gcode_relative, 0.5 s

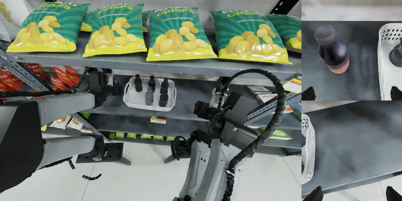R 158 -288 163, 74 -22 -63, -33 -94 -6, 81. L 352 198 117, 82 -5 -57, -8 -100 -1, 92. Camera -85 -2 561, 59 -4 -81, -4 -100 2

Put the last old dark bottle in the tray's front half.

T1 G91 G1 X0.0 Y0.0 Z0.0 A0.0 B0.0 C0.0 S81.4
T2 G91 G1 X17.6 Y32.3 Z-7.3 A0.4 B0.8 C3.4 S92.8
